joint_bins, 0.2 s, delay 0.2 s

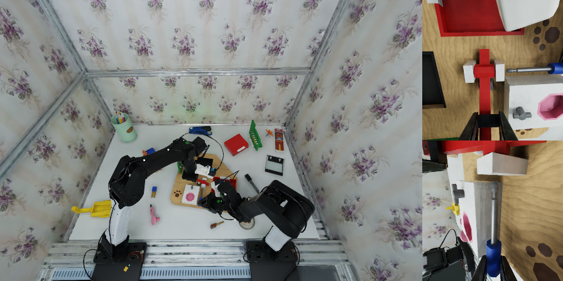R joints 44 94 19 38 -26 68, 193 -17 43, 21 81 -54, -8 -54 -84, 13. L joints -40 122 99 -65 8 59, 305 17 76, -6 -13 -99, -99 16 4, 22. Camera -127 -60 887, 64 -1 -77, -1 -100 0

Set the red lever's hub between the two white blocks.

125 129 131 125 126 126 0 128 128 128 128 128 128 0
